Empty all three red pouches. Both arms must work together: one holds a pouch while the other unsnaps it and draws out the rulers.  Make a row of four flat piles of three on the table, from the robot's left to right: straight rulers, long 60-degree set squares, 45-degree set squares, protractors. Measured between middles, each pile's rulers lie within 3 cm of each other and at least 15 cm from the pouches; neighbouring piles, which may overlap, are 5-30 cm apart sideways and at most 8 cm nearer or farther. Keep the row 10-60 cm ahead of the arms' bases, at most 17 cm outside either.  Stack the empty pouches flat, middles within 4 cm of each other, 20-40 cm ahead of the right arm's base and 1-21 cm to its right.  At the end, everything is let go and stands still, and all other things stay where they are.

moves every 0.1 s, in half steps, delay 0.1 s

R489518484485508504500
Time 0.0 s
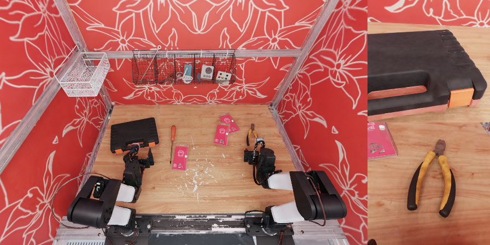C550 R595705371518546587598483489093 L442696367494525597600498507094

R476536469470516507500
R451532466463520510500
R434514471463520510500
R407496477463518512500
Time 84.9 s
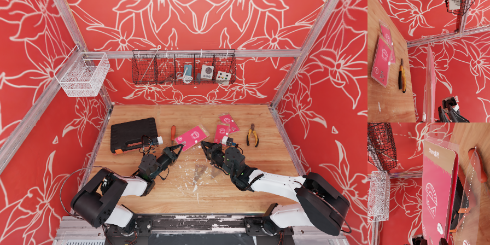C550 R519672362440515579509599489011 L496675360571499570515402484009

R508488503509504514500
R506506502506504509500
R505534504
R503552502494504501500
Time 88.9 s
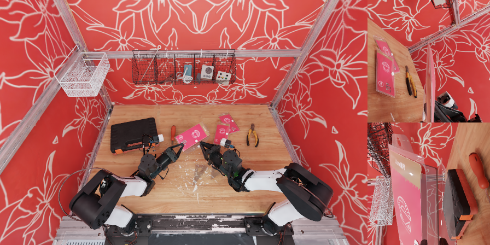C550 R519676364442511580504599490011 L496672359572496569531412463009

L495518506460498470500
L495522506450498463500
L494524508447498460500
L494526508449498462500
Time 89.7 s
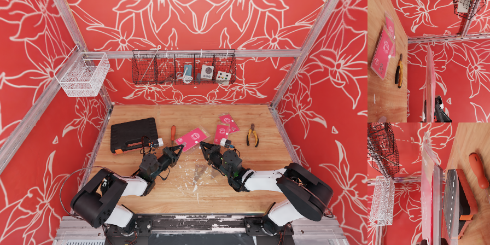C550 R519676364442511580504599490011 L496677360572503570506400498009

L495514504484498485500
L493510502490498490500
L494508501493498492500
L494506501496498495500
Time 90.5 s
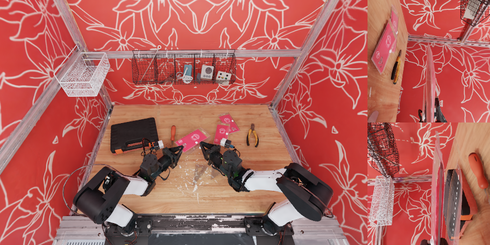C550 R519676364442511580505599490011 L496679360571504570498400508009

hold
hold
hold
hold
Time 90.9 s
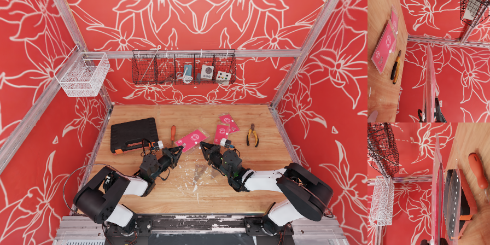C550 R519676364442511580505599490011 L495679360571504570497400508009

R500500500502500501495
R500500500503500502495
R500504497502500501495
R501508496 L500504500
R502508497 L503504500
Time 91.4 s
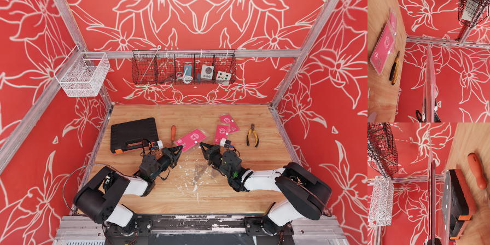C550 R519677364442511580505599490001 L495679360571503570497400507009

R502508497500500500500 L503504500
R508506489
R516506479500500497500
R527512468496502495500
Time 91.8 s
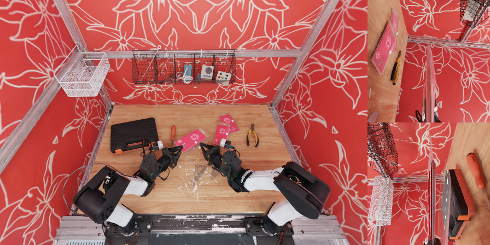C550 R519678364442511580505599490001 L495680360571505570498400509009

R534512458495502494500 L503496500
R546502442496502495500 L501494498
R551492428 L500494500
R542478434502500501500 L500496500
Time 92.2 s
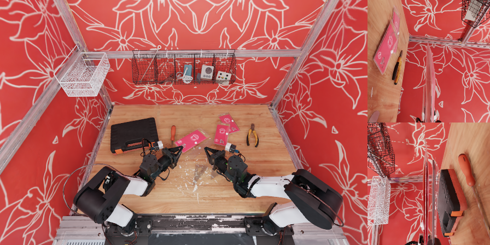C550 R525679357442513581507599489001 L495680360571504570498400509009

R531476448505500504500
R518490473
R509504484
R505504494
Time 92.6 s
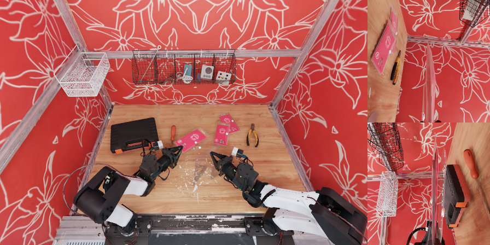C550 R530675350442510581505599491001 L495679360571503570497400508009

R502500494
R502498494
R502498494
R502496497
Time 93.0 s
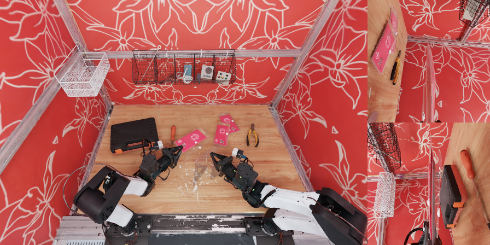C550 R530676350442511581506599490001 L495679360571503570497400508009

R501494498
R501494498
hold
hold
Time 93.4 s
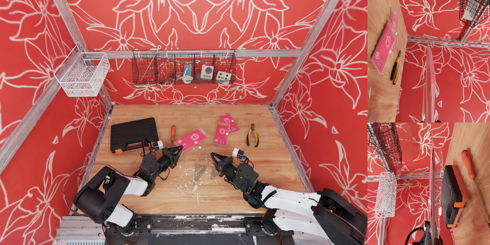C550 R530675349442510581505599491001 L495679360571503570497400508009

hold
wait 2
R488534493488490489500
R478566486480482477500
R469620484461474458500
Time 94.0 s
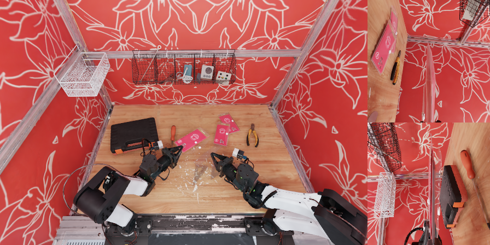C550 R530678349441515579508599488001 L495679360571503570497400508009

R462660484446470445500
R434654488438466439500
R410632487436464439500
R368568506452466454500
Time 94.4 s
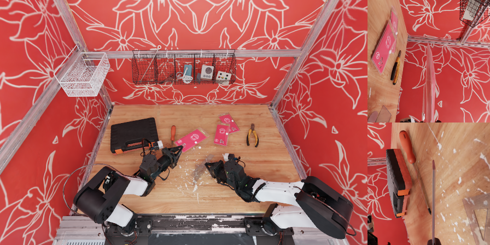C550 R521701348441553561540585465001 L495679360571504570497400508009

R341526515464466468500
R376524512476476479500
R424536508484486485500
R480562493484494485500
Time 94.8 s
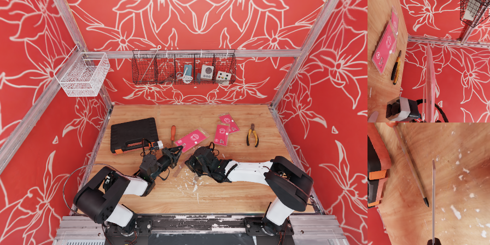C550 R497703352439566545554575462001 L495679360571504570497400508009

R503568490485498486500
R501542496490498493500
R497522498
R496514499
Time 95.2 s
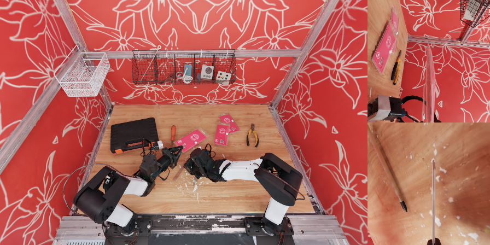C550 R498710350443571541558570459001 L495679360571504570497400508009

R497512500
R497512500
R496512499
R497510500
R496504502
